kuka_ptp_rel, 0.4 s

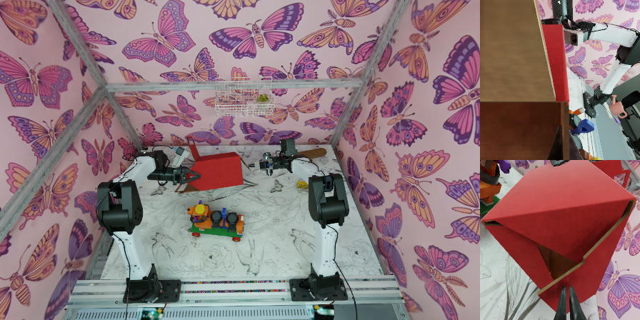R joints 8 122 90 -16 -70 -89, 459 -74 175, 9 96 -26, 75 10 65, 4. L joints 2 117 91 -73 80 55, 378 150 214, 1 -99 -16, -73 -12 68, 3. Camera -107 -27 906, 63 0 -77, -1 -100 -1

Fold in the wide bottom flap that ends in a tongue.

R: PTP_REL {A1 3.39, A2 -1.16, A3 -2.80, A4 7.09, A5 2.52, A6 5.92}
R: GRIP(4.6)
L: PTP_REL {A1 0.04, A2 1.00, A3 1.47, A4 -2.93, A5 0.06, A6 2.63}
L: GRIP(0.0)
